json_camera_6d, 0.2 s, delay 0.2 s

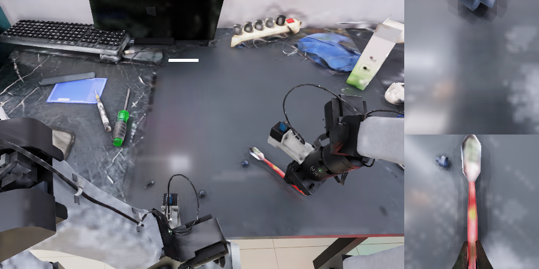R 199 98 631, -29 37 88, 73 -51 46, 10. L -66 251 593, -4 33 94, 100 1 4, 33. Camera 571, 2 -64 -77
{"right": {"position": [0.199, 0.098, 0.631], "rotation": [-0.617, -0.776, 0.126, 0.730, -0.507, 0.458], "gripper": 0.010}, "left": {"position": [-0.066, 0.251, 0.593], "rotation": [-0.005, -0.945, 0.328, 0.999, 0.008, 0.038], "gripper": 0.033}}

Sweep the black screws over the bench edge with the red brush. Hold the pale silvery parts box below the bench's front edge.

{"right": {"position": [0.199, 0.093, 0.628], "rotation": [-0.620, -0.776, 0.112, 0.729, -0.518, 0.448], "gripper": 0.005}, "left": {"position": [-0.066, 0.251, 0.593], "rotation": [-0.005, -0.945, 0.328, 0.999, 0.007, 0.038], "gripper": 0.000}}
